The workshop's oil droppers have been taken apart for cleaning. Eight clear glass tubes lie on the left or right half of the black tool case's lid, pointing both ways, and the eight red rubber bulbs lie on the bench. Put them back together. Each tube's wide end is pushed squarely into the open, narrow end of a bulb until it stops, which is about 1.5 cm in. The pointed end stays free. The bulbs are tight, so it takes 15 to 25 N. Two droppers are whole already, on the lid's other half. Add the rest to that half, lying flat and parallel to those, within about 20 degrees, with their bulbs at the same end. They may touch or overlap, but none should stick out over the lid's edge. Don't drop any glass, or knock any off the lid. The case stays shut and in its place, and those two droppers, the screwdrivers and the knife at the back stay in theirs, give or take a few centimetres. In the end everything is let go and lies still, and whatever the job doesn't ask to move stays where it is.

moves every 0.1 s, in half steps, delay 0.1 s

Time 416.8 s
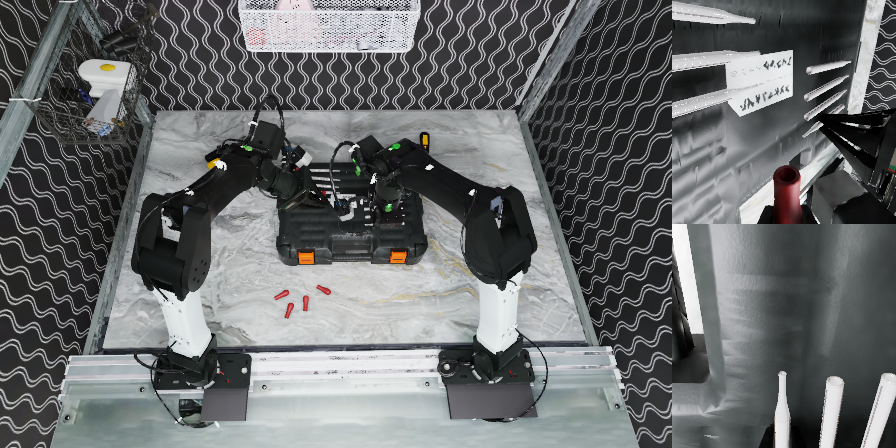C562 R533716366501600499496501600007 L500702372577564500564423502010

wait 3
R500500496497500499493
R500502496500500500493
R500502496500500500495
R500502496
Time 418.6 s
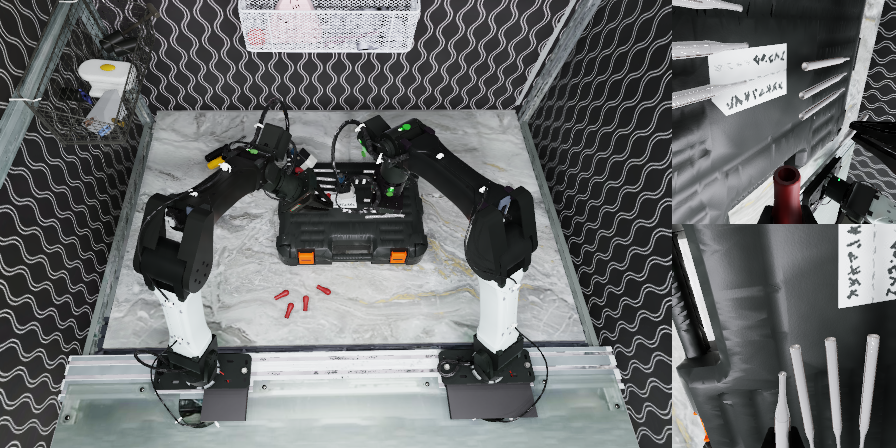C562 R532705369492600496516505599005 L503703371577564499564423504010

R471470538494550529496 L525490484
R470470540495550531496 L526488485505498502491
R468470546496548533496 L525484488507498501491
R469468548496548533496 L523482492507498501491
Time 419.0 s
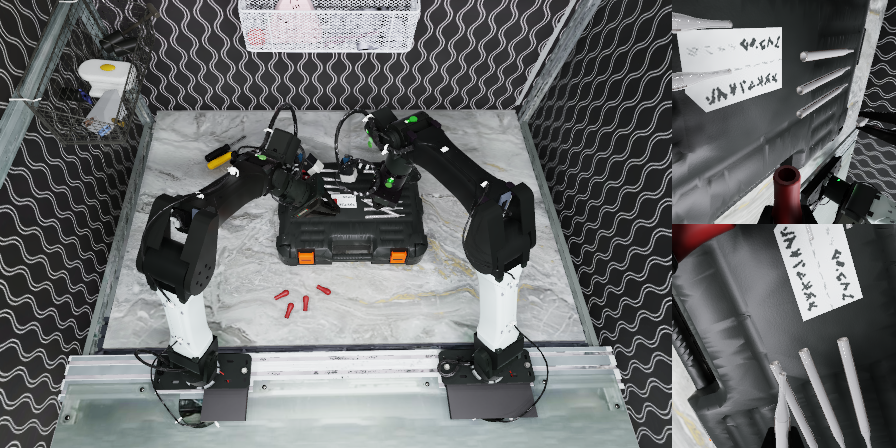C562 R530704372482598493536513593005 L507704369577564497564423505010

R467466551496548533496 L522482494507498501491
R467464551494548534496 L521482497507498501491
R467464551492548535496 L518482505509498500491
R467464551491548533496 L514482511509498500491
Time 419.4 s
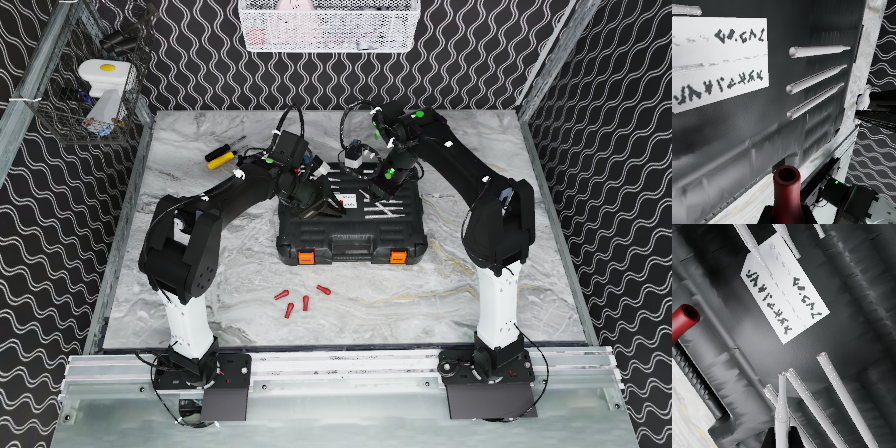C562 R527704376468594491556527578005 L510704368577564498564424505010

R467462551489546534496 L509484515509498500491
R465462552489546534496 L508484521507498501491
R467462551487544535496 L508484521507500501491
R467464553487544533496 L506490522505500502491
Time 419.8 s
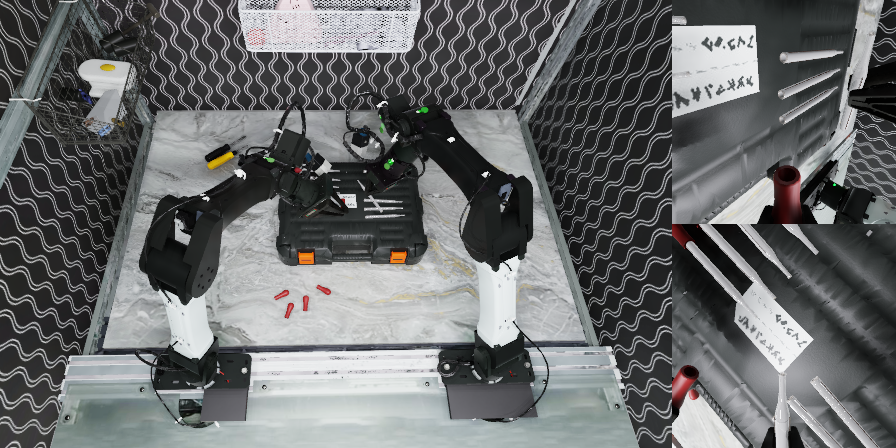C562 R524703381455589491569541559005 L511703369577564499564423504010

R466462556485544534496 L502496514
R466462556485542534496 L501498511
R465462556483542534496 L502498508
R465462556483540534496 L500496509
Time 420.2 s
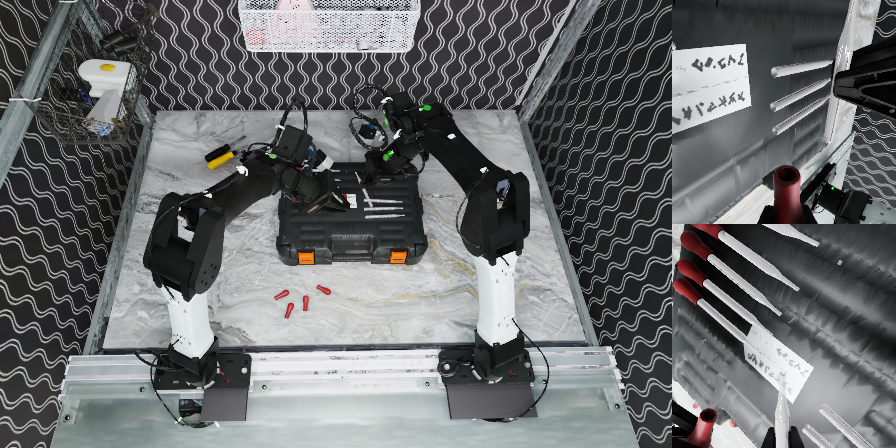C562 R521703386444582490575556537005 L512703371577564499564423504010

R461464558481540535496 L500496509
R459464559480538534496 L499496507
R467462548490528527496 L499496507
R468464544494522525496 L499496507
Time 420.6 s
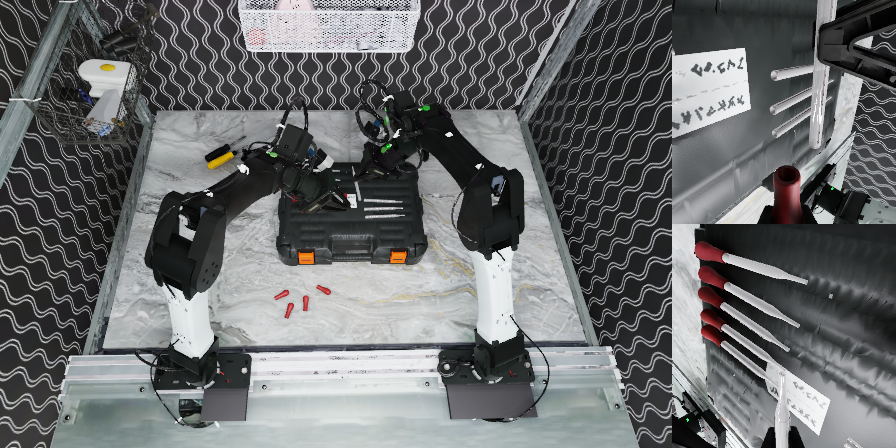C562 R517704390433574490573568512005 L513703371577564499564423504010

R470466539497518521496 L499494507
R470472539499516521496 L499496507
R477474535501512517496 L497498504
R479474530507508514496 L497502504
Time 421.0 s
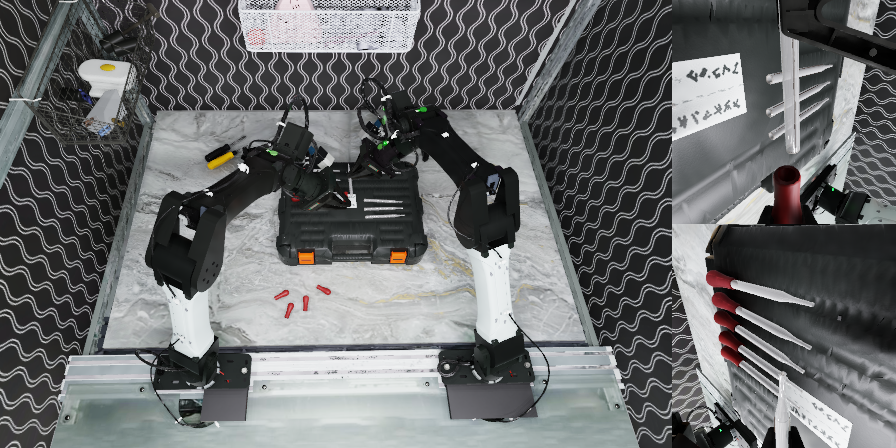C562 R513705393428569491569572499005 L513702372577564499564423503010

R481474525512506512496 L496502502
R481478520514504511496
R482484517513502509496
R483474517515500508496
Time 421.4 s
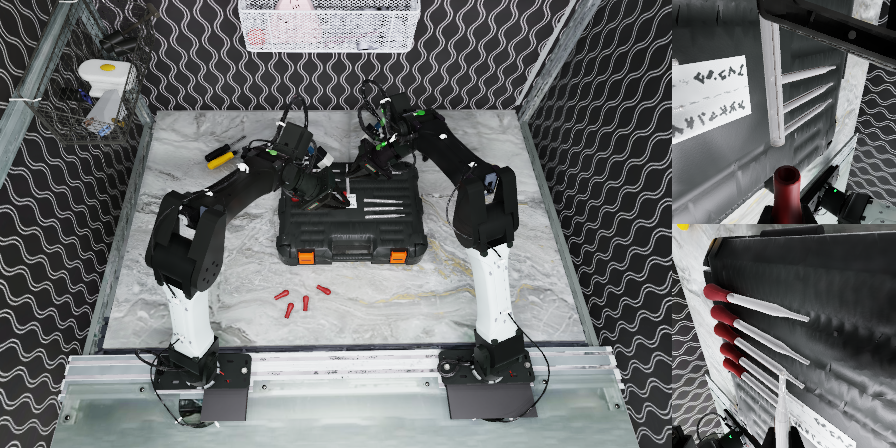C562 R512706394426567492568573494005 L512702372576565500565424503010

R483464519518500509496 L501500502
R485464516515498508496
R487466515515498508496 L502500504
R489464514515498508496
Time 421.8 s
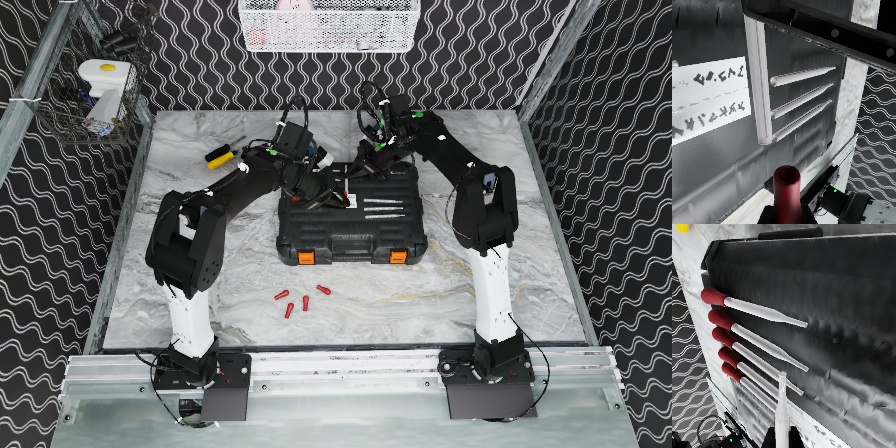C562 R512707394426567492567574494005 L512702372576565500565424502010

R489464514515498508496
R491466513514498507496
R492468511511498506496
R494472507511500504496
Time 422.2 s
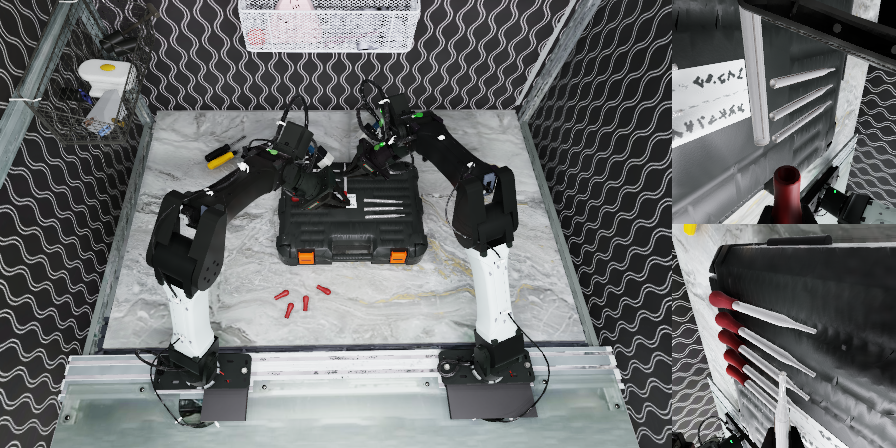C562 R511707395425566494566575496005 L512702373576565500565424502010

R496474506508500503496
R499478503507500501496
R501484502
R501488502
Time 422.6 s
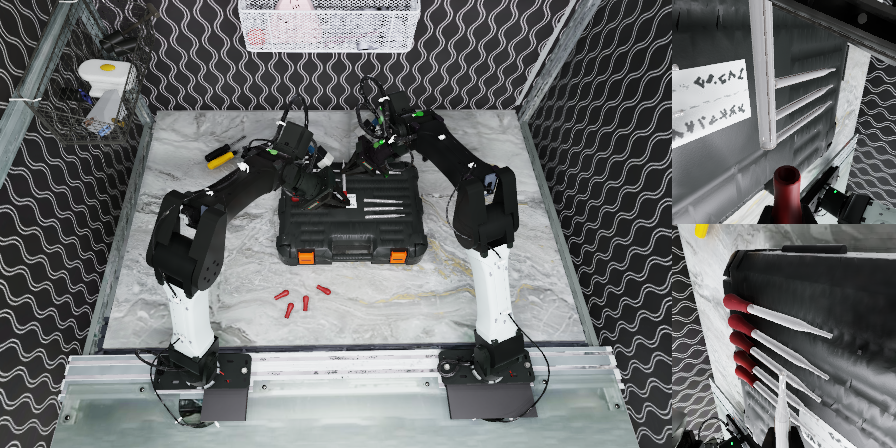C562 R510705396424565495565576498005 L512702373576565500565424502010

R501494502
hold
R502502499
R502502499
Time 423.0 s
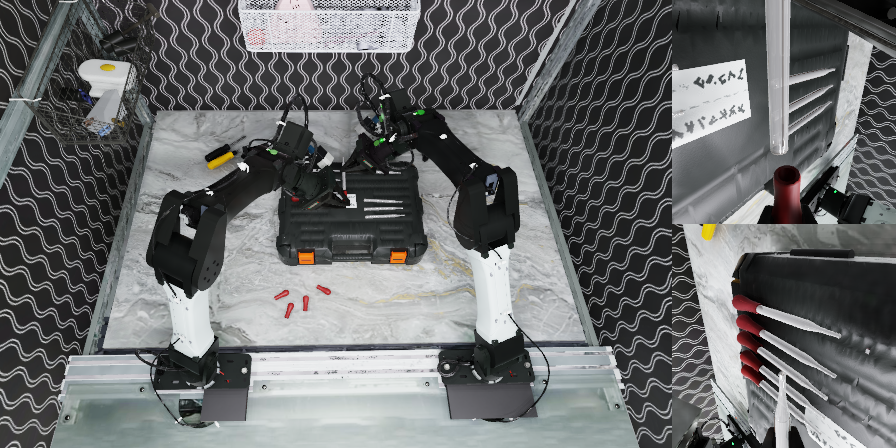C562 R510703396424564496564576499005 L512702373576565500565424502010

hold
R502504499
R501504497
R502504499
R502504499
R502502499
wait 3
L500502504
L500504509
L501506511
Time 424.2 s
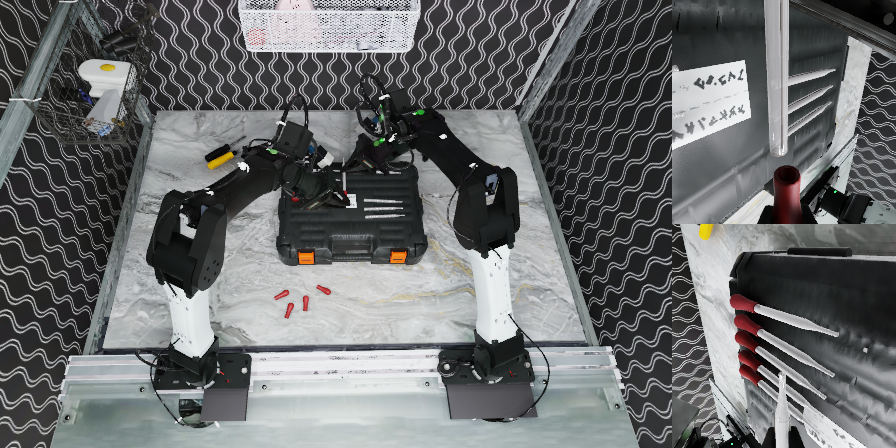C562 R510703396424565496565576499005 L512703373576565500565424503010

L500508509
L500504504
L502502504
hold
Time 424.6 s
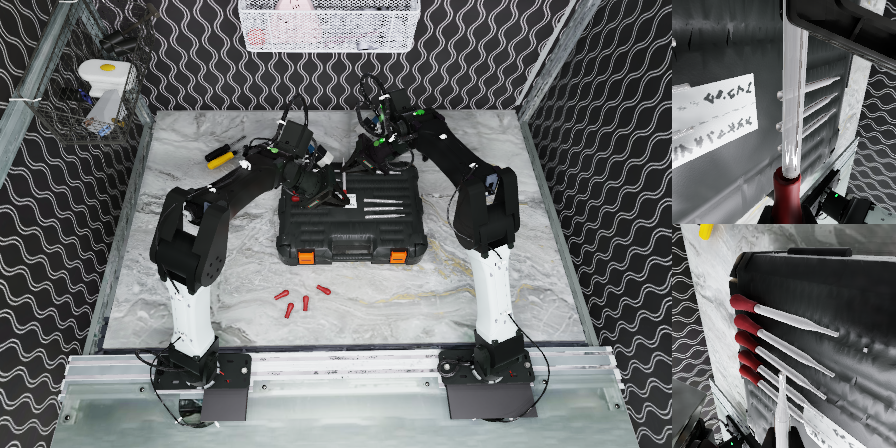C562 R510703396424565496565576499005 L512704375576565500565424503010

hold
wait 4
L500498500
L501498502
L500498504
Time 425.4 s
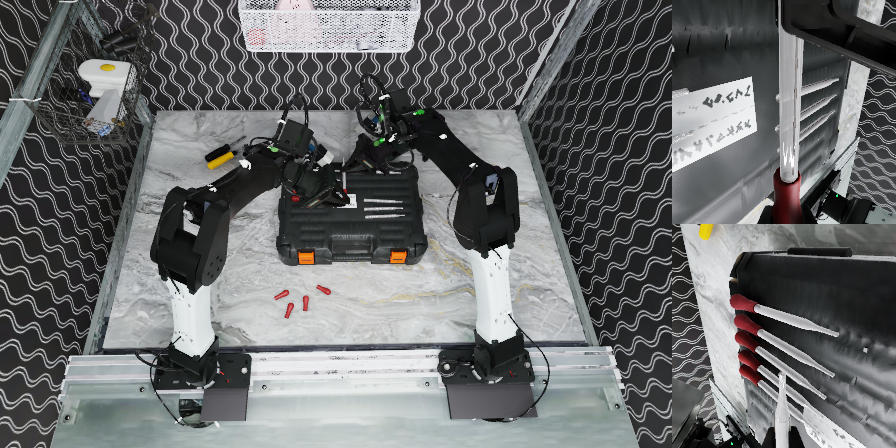C562 R510703396424565496565576499005 L512704375576565500565424502010

L500498504
L500500504
L500500504
hold
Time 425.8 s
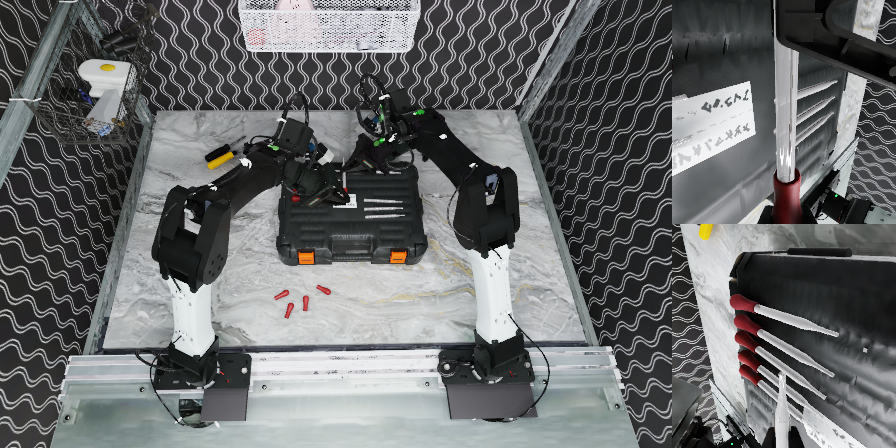C562 R510703396424565496565576499005 L513704376576565500565424502010

hold
hold
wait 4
R499500494 L499500512
R500500491 L498500519502498499491
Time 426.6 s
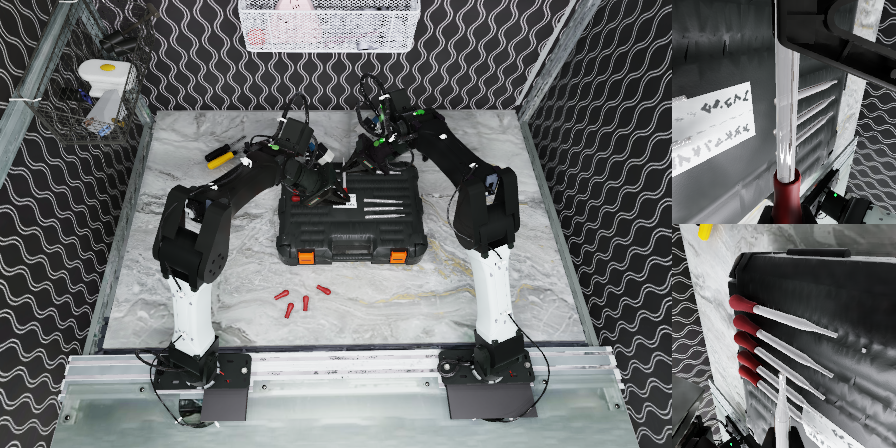C562 R510703396424565497565576499005 L513704376576565499565424503010

R501500488496500502496 L498500519
R500502482494500501496 L499500521506498499491
R501504478489498501496 L498500525510498502491
R499506474487498501496 L498502529510498502491
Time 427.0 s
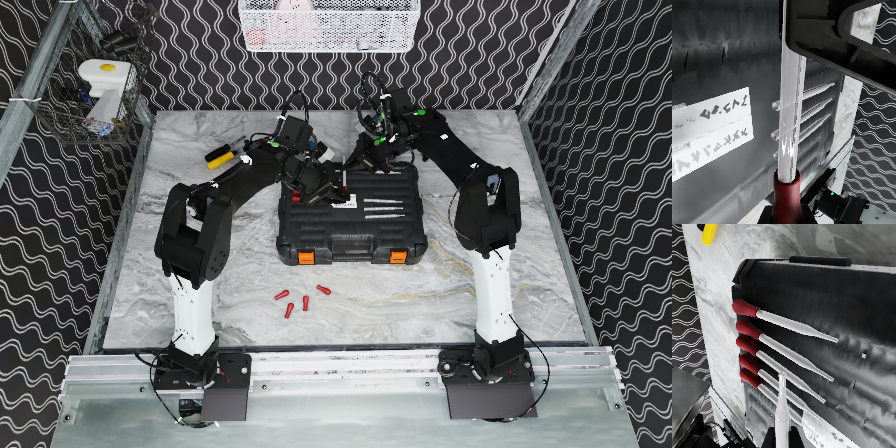C562 R510703397424565499565576501005 L513703377577564498564423504010

R498504472487498501496 L498502528510498502491
R496504473487498501496 L497502526510498502491
R495504469487498501496 L496500524510498502491
R495504469486498502496 L496500524510496502491
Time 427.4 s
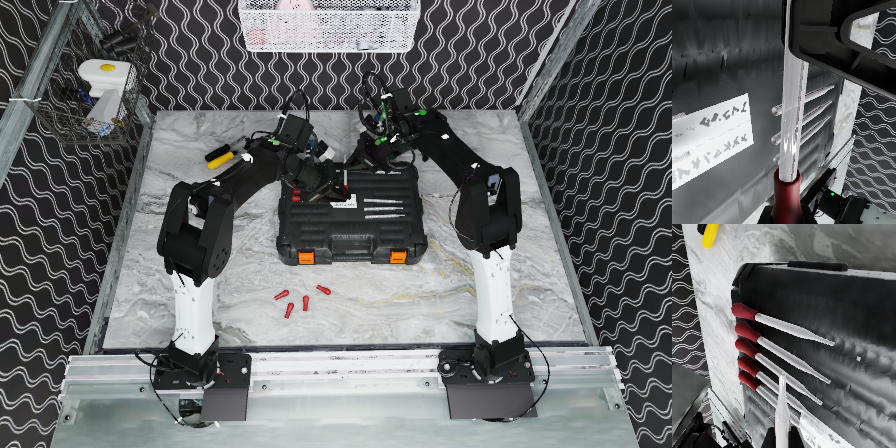C562 R511703398424565500565576501005 L513704378577564497564423503010

R495504469486498502496 L496500524512496501491
R495504469486498502496 L496500524512496501491
R495504469486496502496 L495500527512496503491
R494504472486496502496 L495500527512496503491
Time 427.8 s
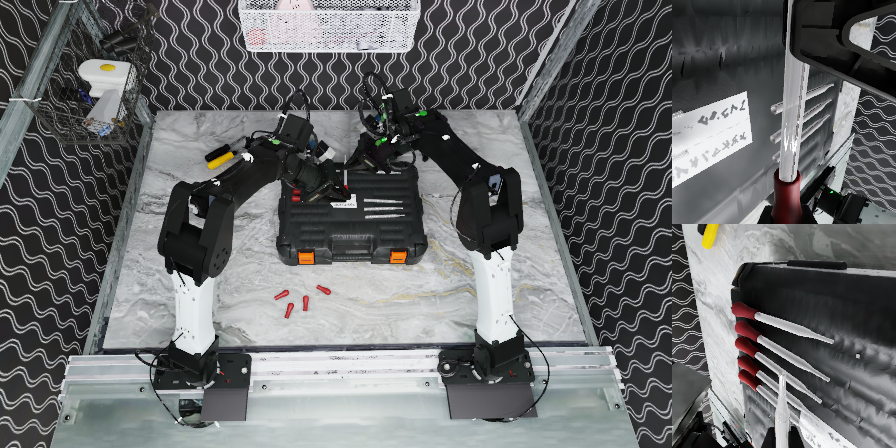C562 R511703398424565500565576501005 L513703378577563496563423503010

R494504474486496502496 L496500529512496503491
R494504474487496501496 L496500529512494503491
R493504475487496501496 L496500529512494501491
R493502477487496501496 L496500529512494501491
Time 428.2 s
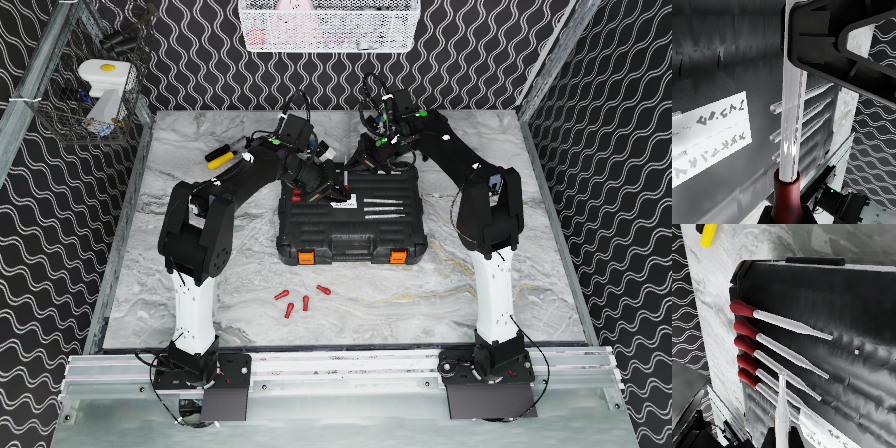C562 R511703397424565500565576500005 L513704378577563496563423503010

R494502478490496502496 L496500529512494503491
R494502478490496502496 L496500529512494503491
R493502481490496502496 L496500529512494503491
R493502481492496502496 L496500529512494501491
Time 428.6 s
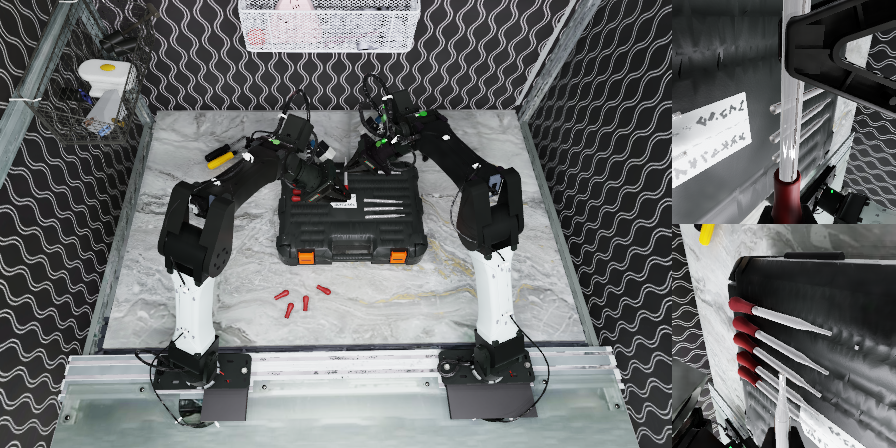C562 R511703396424565499565576499005 L513704378577563496563423503010

R494500483492496502496 L496500529512494501491
R494500483492496502496 L496500529512494503491
R493500486494496501496 L495500527512494503491
R493500486494496501496 L495500527512494503491
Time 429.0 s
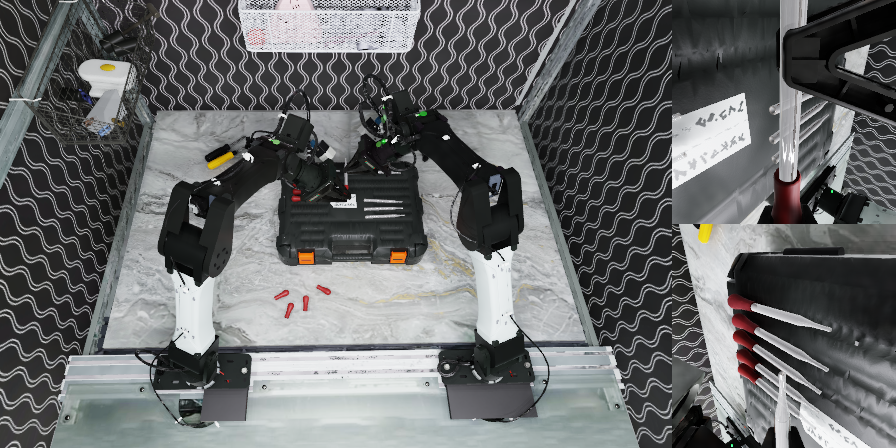C562 R511703396424565498565576498005 L513703378578563496563423502010

R494500487495496503496 L495500527512494501491
R492500488 L495500527512494501491
R493500490 L495500527510494502491
R493500490 L495500527510494502491
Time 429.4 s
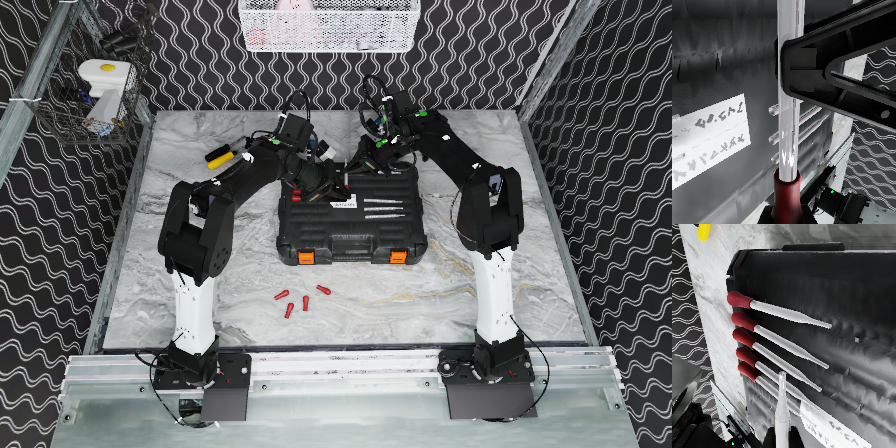C562 R511703395424565497565576497005 L513703378578563497563422502010

R493500490 L495500527511494504491
R493500490 L495500527511494504491
R493500490 L495500527510494502491
R493500490 L495500527510494502491
R493500490 L495500527511494504491
R493500490 L495500527511494504491
R493500490 L495500527511494504491
R493500490 L495500527511494504491
R494500496501498502516 L495500513508494503491
R492500502505498502516 L496500497504494503491
R493500503505498502513 L496500497504494503491
R505502535519504498500 L500504471489500501491
R526488550523506498500 L504496467489502501491
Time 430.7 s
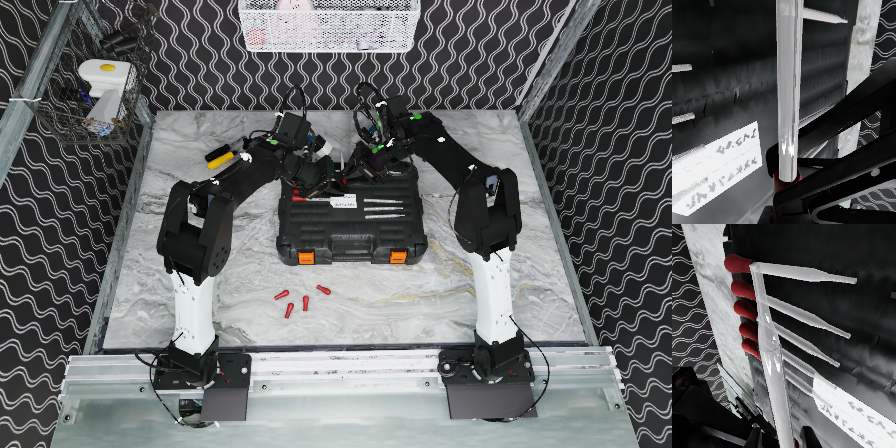C562 R509703389423563488564577494020 L512704382576564504565424500010

R537478551523506498500 L505494469488502499491
R548468550529504495500 L504486467497508504491
R554460554534500493500 L502478466504514509491
R554464559549492486500 L491474467513524518491
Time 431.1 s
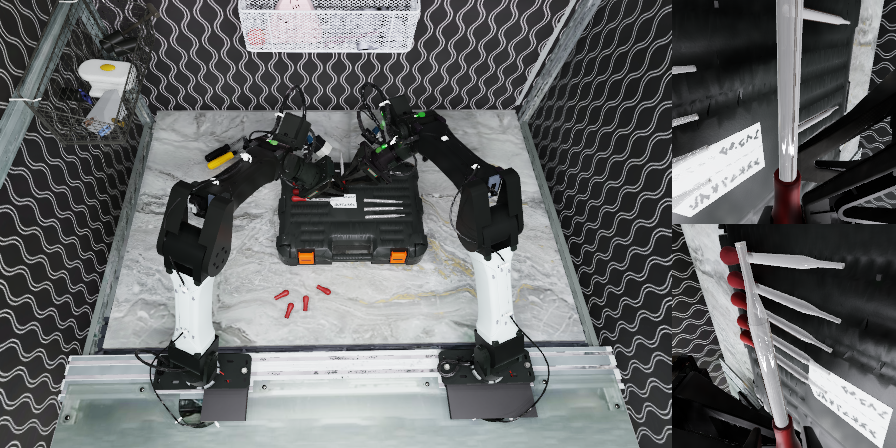C562 R511702388423563486564576492020 L511705382576565504565424499010

R553474566561486480500 L482468466522532523491
R555490569567480473500 L476472463523538527491
R559504574571480467500 L470488455521540530491
R559510578573478463500 L468494451519542531491
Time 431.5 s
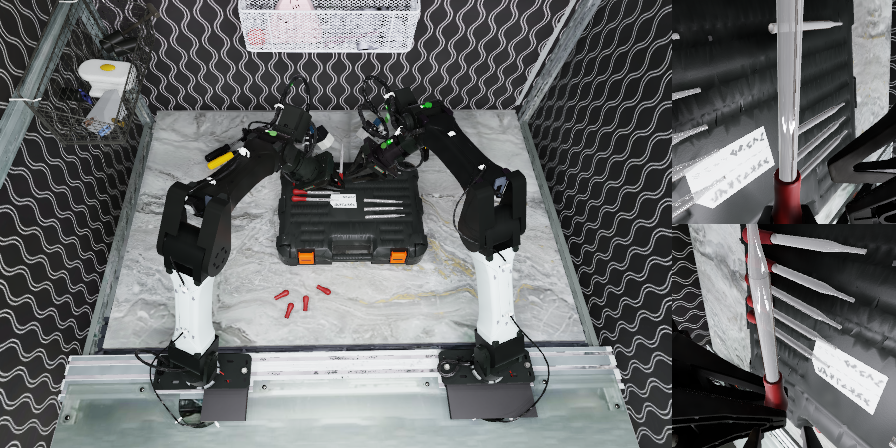C562 R514696386426566485566575508020 L509701384569572507571433480010

R562522579571476462500 L468496451519544531491
R561522582570474461500 L469498453519544531491
R559522583570472461500 L469498453516546530491
R557530584567472460500 L472498454514546531491
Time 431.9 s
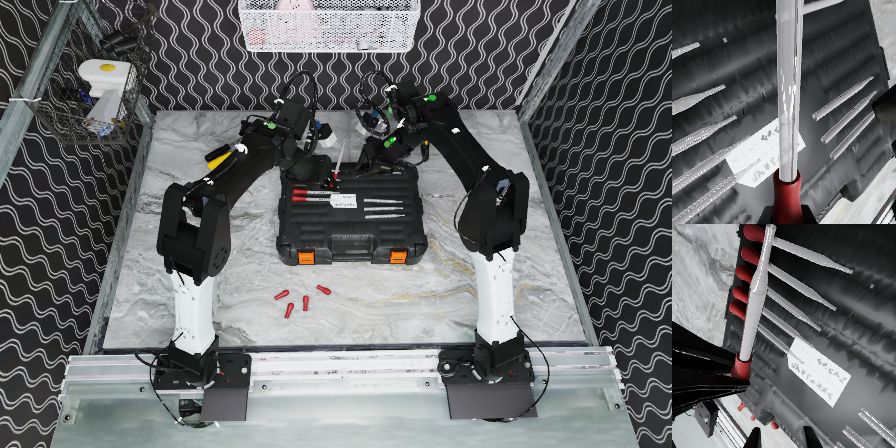C562 R518695388435575489569564533020 L504701384559580507575448458010

R554538583564470457500 L472498454513548532491
R552540584562468458500 L472504454511548532491
R551540584561468456500 L473510451509550533491
R553550585557468456500 L474516450505550535491
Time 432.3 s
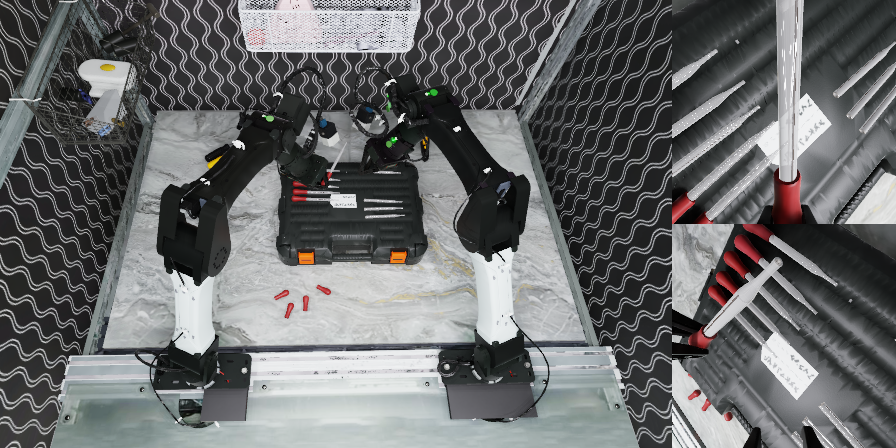C562 R521694389445583494567548557020 L499699384549587509571466438010

R553554585555468452500 L474518450503552534491
R554552587553466453500 L473520453501552535491
R554548587553466453500 L471520452499552536491
R553544590551464454500 L470518450496552535491
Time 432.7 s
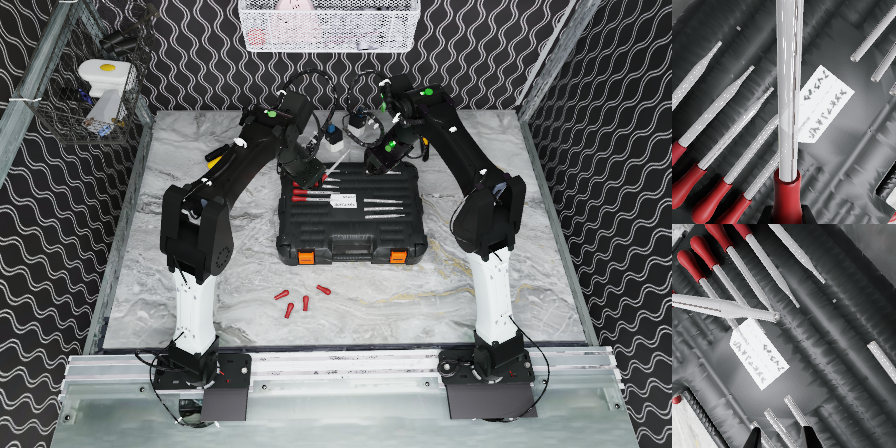C562 R524696390457590498559530575020 L495699384537592509559484421010

R555544589549464453500 L472518449496552535491
R553544590549464453500 L470516450495552536491
R556544586546464452500 L469518448492552535491
R556544586543464451500 L468518451490554536491
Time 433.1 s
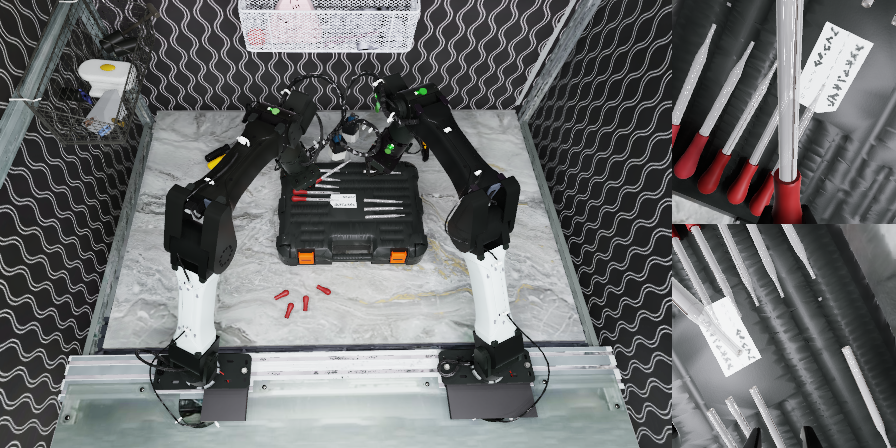C562 R527698392469595503544512589020 L491700384525596510542499409010

R557542588543462451500 L465518450488554536491
R558542590541462450500 L465518448486554535491
R559542589541462450500 L462518447486554535491
R558538590538468454500 L465522448483544530491
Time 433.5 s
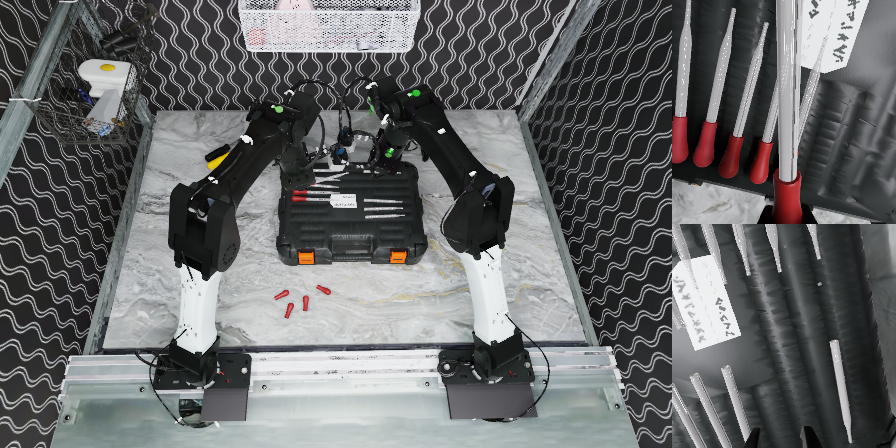C562 R530700393483598507524498597020 L486701384512599510520508402010

R554536587534476460500 L469526448481536525491
R551536584530484466500 L474530448478526519491
R545534583528490469500 L479532446476520516491
R539528579527496477500 L485534445475514512491
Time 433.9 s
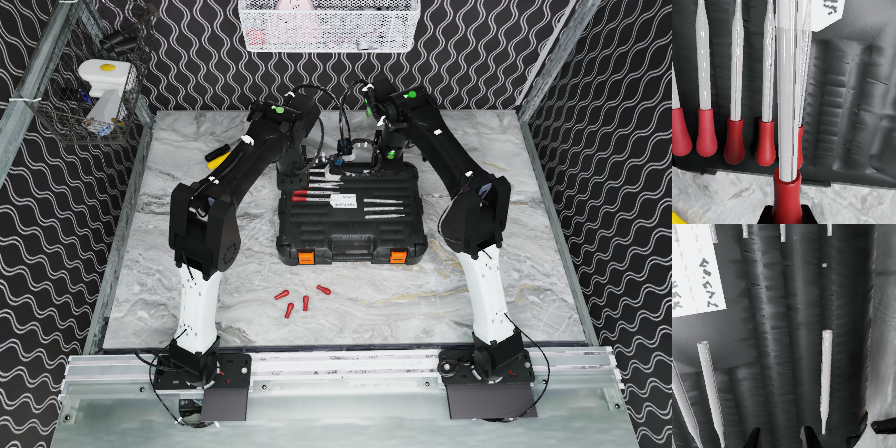C562 R533702395492599510508490599020 L483702384503599511504511401010

R536526576526500479500 L491532449476510509491
R533524575525502482500 L494534450476506509491
R532524573525504482500 L497538451475504507491
R532524573524506484500 L497534451475504507491
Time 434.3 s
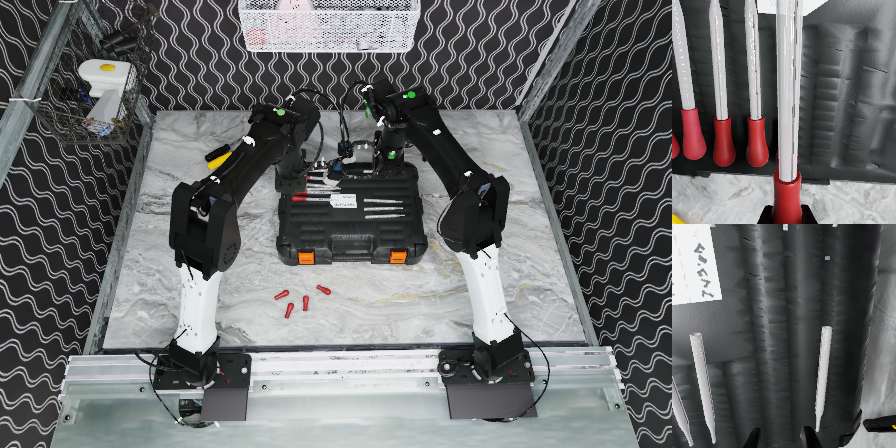C562 R534703396495599511505489599020 L482704383501600509500509400010

R530520568522506485500 L497528451475504507491
R522508560522506490500 L499522452477504507491
R518496549521504492500 L499518452478504506491
R512490534518504496500 L499514452478502504491
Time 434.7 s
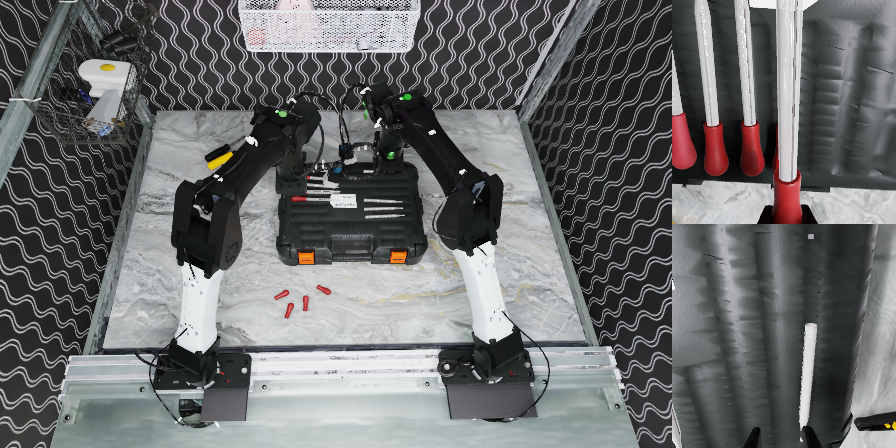C562 R536707401500599515504485599020 L481706383500600508500508400010

R505492520512502497500 L498514453478502504491
R501494506 L496514453479502503491
R501494497 L498512459481502502491
R502494495 L500508467486502502491
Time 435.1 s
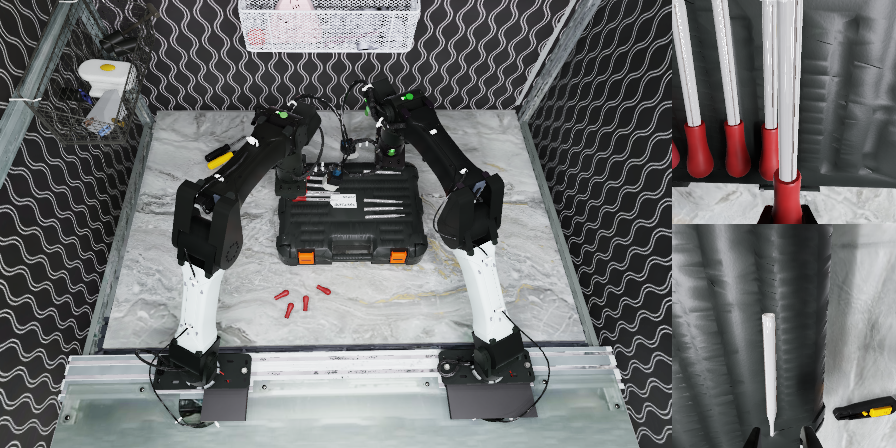C562 R537706405502598521505479598020 L481707381499600505500505400010

R501496493 L501502479491502500491
R499492494 L502500490
R499492494
R499488498
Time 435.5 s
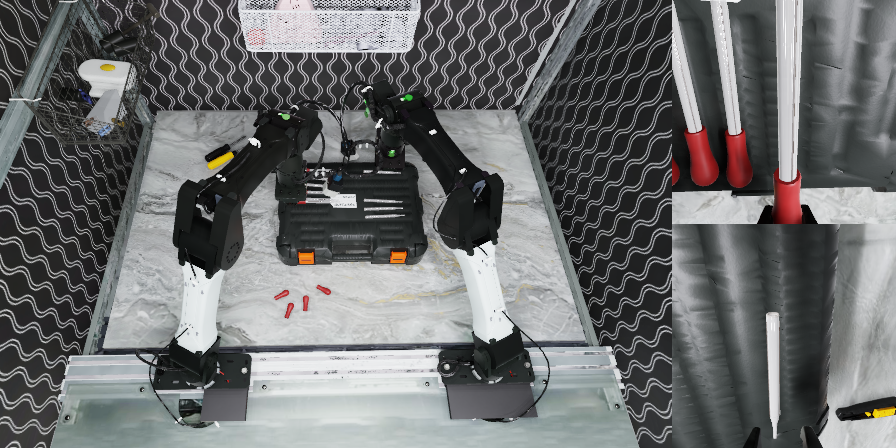C562 R537707405503598520505480598020 L481708377498600498499498400010

R499488498
R499488498
R499488498
R499490498
